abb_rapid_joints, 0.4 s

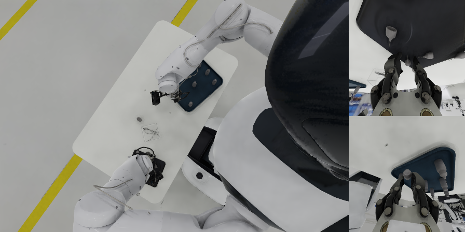R joints -3 -73 -31 -77 14 17 62, 343 -98 70, -20 -5 -98, 66 -75 -10, 19. L joints -10 -64 74 -98 143 -13 4, 306 280 19, 8 -4 -100, 45 89 0, 25. Camera 212 137 972, 10 -15 -98, -84 -54 0
T_ROB_R: MoveAbsJ [-3.1,-72.9,-31.5,-77.4,14.0,17.4,62.2], vmax, fine, tool0;
T_ROB_R: g_MoveTo 19.0;
T_ROB_L: MoveAbsJ [-10.5,-63.6,74.2,-97.6,143.5,-13.3,4.0], vmax, fine, tool0;
T_ROB_L: g_MoveTo 25.4;

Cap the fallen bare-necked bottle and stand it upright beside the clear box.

T_ROB_R: g_MoveTo 0.0;
T_ROB_L: MoveAbsJ [-10.4,-63.9,74.2,-97.8,143.6,-13.9,3.5], vmax, fine, tool0;
T_ROB_L: g_MoveTo 0.0;
